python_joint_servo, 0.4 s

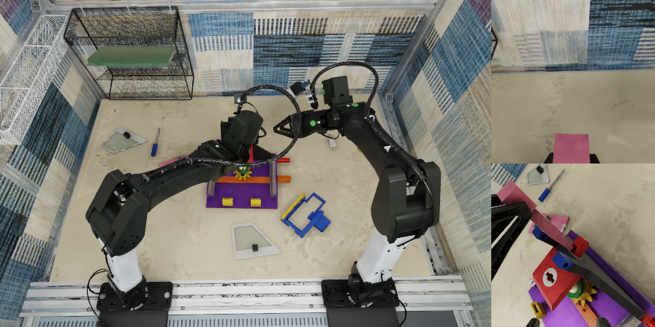R joints 9 104 86 -36 -49 -5, 421 -105 215, 25 81 -54, 61 -56 -56, 35. L joints -45 108 82 -4 -40 -19, 449 9 226, 92 -3 -39, -3 -100 -1, 18. Camera -102 -11 898, 51 1 -86, -1 -100 -2
right.servo_j([0.166, 1.816, 1.508, -0.626, -0.854, -0.095])
right.gripper.move(0.035)
left.servo_j([-0.787, 1.879, 1.433, -0.062, -0.691, -0.325])
left.gripper.move(0.018)

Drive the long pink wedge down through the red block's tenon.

right.gripper.move(0.036)
left.servo_j([-0.787, 1.876, 1.428, -0.016, -0.695, -0.312])
left.gripper.move(0.000)
